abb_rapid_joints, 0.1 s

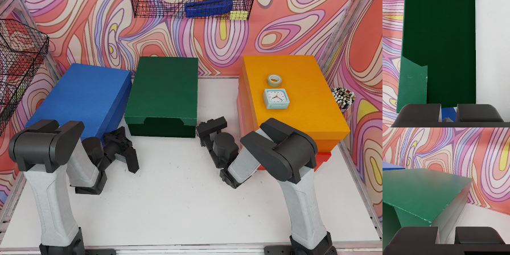R joints 37 126 44 81 18 -9, 435 -51 61, 94 33 -1, 33 -93 15, 0. L joints -4 121 25 83 23 89, 431 246 50, 87 -46 -20, -22 0 -98, 0. Camera -110 3 768, 60 -1 -80, -2 -100 1
T_ROB_R: MoveAbsJ [37.1,125.5,43.7,80.9,17.6,-8.6], vmax, fine, tool0;
T_ROB_R: g_MoveTo 0.0;
T_ROB_L: MoveAbsJ [-4.0,121.1,25.5,83.3,23.2,89.0], vmax, fine, tool0;
T_ROB_L: g_MoveTo 0.0;

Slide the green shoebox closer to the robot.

T_ROB_R: MoveAbsJ [36.4,127.6,45.2,80.8,17.3,-7.7], vmax, fine, tool0;
T_ROB_L: MoveAbsJ [-4.0,123.7,28.2,81.5,21.8,91.0], vmax, fine, tool0;
